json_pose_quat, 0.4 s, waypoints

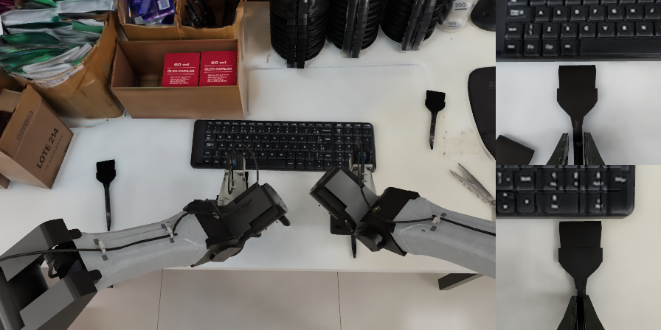R 278 -143 14, 41 -3 -91, -3 -100 2, 8. L 288 80 16, 56 0 -83, -3 -100 -2, 16. Camera 14 3 864, 39 6 -92, 1 -100 -6
{"right": {"position": [0.278, -0.143, 0.014], "rotation": [0.012, 0.977, -0.013, 0.211], "gripper": 0.008}, "left": {"position": [0.288, 0.080, 0.016], "rotation": [0.006, -0.957, 0.019, -0.291], "gripper": 0.016}}

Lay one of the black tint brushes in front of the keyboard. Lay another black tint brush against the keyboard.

{"right": {"position": [0.279, -0.142, 0.023], "rotation": [0.004, 0.976, -0.015, 0.217], "gripper": 0.036}, "left": {"position": [0.291, 0.077, 0.041], "rotation": [-0.022, -0.951, 0.010, -0.308], "gripper": 0.036}}
